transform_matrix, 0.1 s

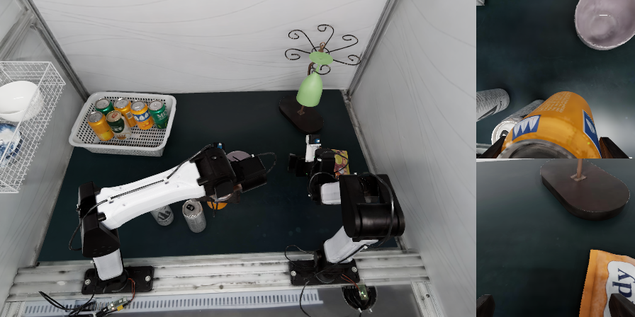R 383 -296 60, 87 8 -49, 4 -100 -8, 89. L 189 10 207, 42 13 -90, -2 -99 -15, 70. Camera -151 -40 892, 54 -2 -84, -4 -100 0
right matrix: 0.495 0.044 0.868 0.383 -0.044 -0.996 0.076 -0.296 0.868 -0.076 -0.491 0.060; gripper: 0.089
left matrix: 0.908 -0.022 0.419 0.189 -0.084 -0.988 0.130 0.010 0.412 -0.153 -0.898 0.207; gripper: 0.070

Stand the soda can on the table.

left matrix: 0.886 -0.010 0.463 0.177 -0.085 -0.986 0.141 -0.001 0.456 -0.164 -0.875 0.188; gripper: 0.050
